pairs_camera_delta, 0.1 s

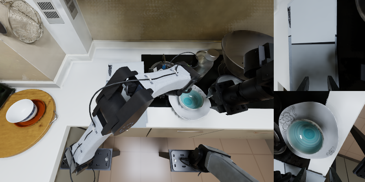R 287 43 417, -4 30 95, 24 93 -28, 36. L 45 -13 552, -56 -2 83, 79 29 54, 31. Camera 554, -1 -48 -88

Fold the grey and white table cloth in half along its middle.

R: position x=+0 y=+0 z=+0 rotation rx=+0.0 ry=+0.0 rz=-0.1 | L: position x=-11 y=-19 z=-61 rotation rx=+1.4 ry=+12.7 rz=-6.1 grip=+1
